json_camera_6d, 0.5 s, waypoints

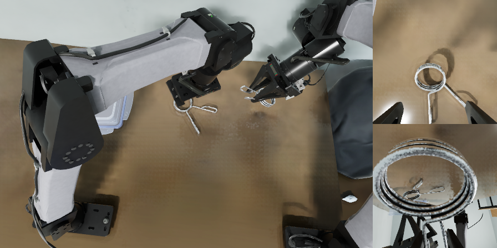R 177 -77 516, -66 47 59, 23 87 -44, 26. L 8 -87 552, -19 15 97, 89 -40 23, 77. Camera 565, -5 -39 -92
{"right": {"position": [0.177, -0.077, 0.516], "rotation": [0.719, 0.152, 0.678, 0.229, 0.869, -0.438], "gripper": 0.026}, "left": {"position": [0.008, -0.087, 0.552], "rotation": [-0.419, -0.906, 0.061, 0.889, -0.395, 0.232], "gripper": 0.077}}

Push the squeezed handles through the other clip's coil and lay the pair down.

{"right": {"position": [0.177, -0.077, 0.516], "rotation": [0.717, 0.154, 0.680, 0.229, 0.869, -0.438], "gripper": 0.000}, "left": {"position": [0.003, -0.085, 0.560], "rotation": [-0.421, -0.904, 0.074, 0.888, -0.394, 0.239], "gripper": 0.078}}
